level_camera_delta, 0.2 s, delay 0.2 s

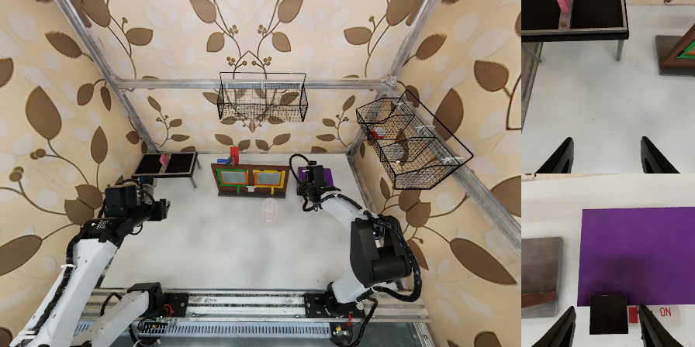R 209 699 494, 5 73 69, 100 1 -8, 58. L -370 602 344, 1 72 70, 100 0 -1, 59. Camera 801, 0 78 63, 100 0 0

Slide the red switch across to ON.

R501491466503500499495 L500500500500500500501
